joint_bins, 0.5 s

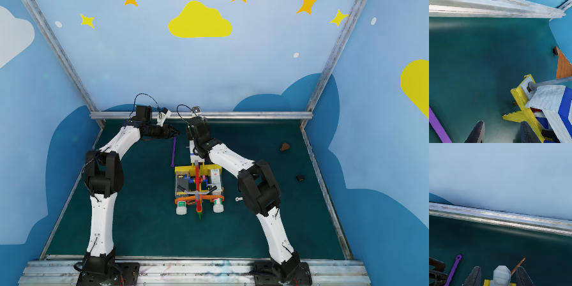R joints 37 127 104 2 23 9, 562 14 187, 92 18 -35, 19 -98 -1, 34. L joints -7 138 119 -32 46 -6, 571 116 114, 35 -76 -55, -45 -65 61, 35. Camera -99 -61 871, 63 -1 -78, -1 -100 0

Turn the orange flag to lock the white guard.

130 129 130 126 137 132 13 128 128 128 128 128 128 95
